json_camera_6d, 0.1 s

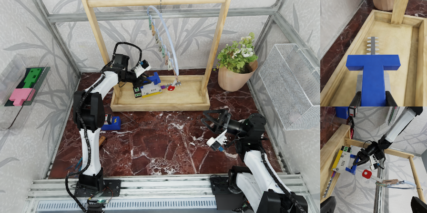R 189 45 733, -90 -34 27, -13 -38 -92, 92. L -65 -147 970, 80 5 59, 33 79 -51, 26. Camera 867, -3 -56 -83
{"right": {"position": [0.189, 0.045, 0.733], "rotation": [-0.409, 0.863, -0.296, -0.133, -0.377, -0.917], "gripper": 0.092}, "left": {"position": [-0.065, -0.147, 0.970], "rotation": [0.496, -0.607, -0.621, 0.328, 0.793, -0.513], "gripper": 0.026}}

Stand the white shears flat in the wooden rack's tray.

{"right": {"position": [0.189, 0.045, 0.733], "rotation": [-0.409, 0.862, -0.298, -0.133, -0.379, -0.916], "gripper": 0.092}, "left": {"position": [-0.061, -0.134, 0.974], "rotation": [0.472, -0.620, -0.627, 0.277, 0.779, -0.562], "gripper": 0.000}}
